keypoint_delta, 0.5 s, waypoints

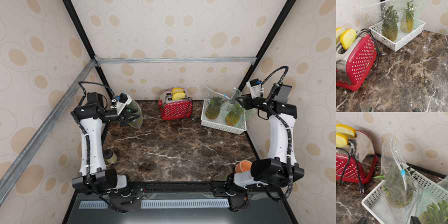R 416 501 521, -33 49 81, 93 0 38, 39. L -158 491 400, 83 38 41, 44 0 -90, 35. Camera 886, 0 77 64, 100 0 0

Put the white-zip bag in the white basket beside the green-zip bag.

R503503502500507498510507499 L500500500502500496498500504
